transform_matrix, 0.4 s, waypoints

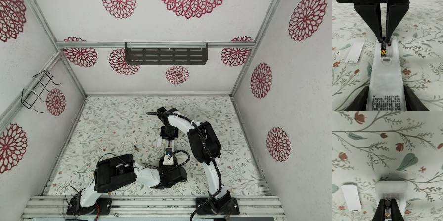R 352 -82 35, 3 0 -100, -8 -100 0, 9. L 247 -79 14, 90 -8 -44, -8 -100 1, 49. Camera -127 -62 887, 64 0 -77, 0 -100 0
right matrix: 0.996 -0.082 0.031 0.352 -0.082 -0.997 -0.005 -0.082 0.031 0.002 -1.000 0.035; gripper: 0.009
left matrix: 0.435 -0.084 0.897 0.247 -0.028 -0.996 -0.080 -0.079 0.900 0.009 -0.436 0.014; gripper: 0.049

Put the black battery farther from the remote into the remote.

right matrix: 0.991 -0.075 -0.107 0.321 -0.078 -0.997 -0.027 -0.087 -0.105 0.035 -0.994 0.030; gripper: 0.003
left matrix: 0.438 -0.091 0.894 0.247 -0.032 -0.996 -0.086 -0.080 0.898 0.009 -0.439 0.014; gripper: 0.006
